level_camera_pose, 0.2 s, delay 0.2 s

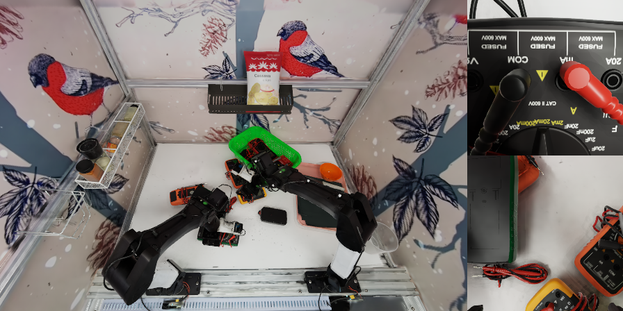R 48 737 442, -59 77 26, 41 1 91, 78. L -50 820 260, 24 97 -5, -17 -1 -99, 84. Camera 887, 1 77 64, 100 -1 0
R512684361441577526541501591078 L488705315524597495483499401084

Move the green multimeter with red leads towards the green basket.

R512684361441576525541501591077 L488714315524597495484498401043
